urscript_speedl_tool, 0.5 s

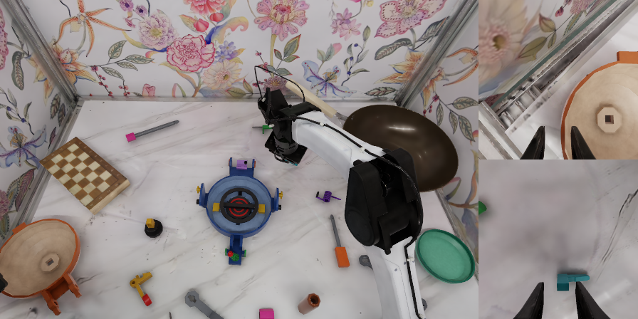R 150 654 491, 20 91 36, 85 2 -53, 33. L -495 609 125, -37 84 39, 68 -4 73, 27. Camera 696, 1 81 58, 100 -1 0

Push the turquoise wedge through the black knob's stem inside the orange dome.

speedl(in_tool([-0.004, 0.004, 0.016, -0.03, -0.02, 0.00]), a=5) # right
rq_move(164) # right
speedl(in_tool([-0.013, 0.004, 0.018, -0.02, -0.05, -0.01]), a=5) # left
rq_move(179) # left
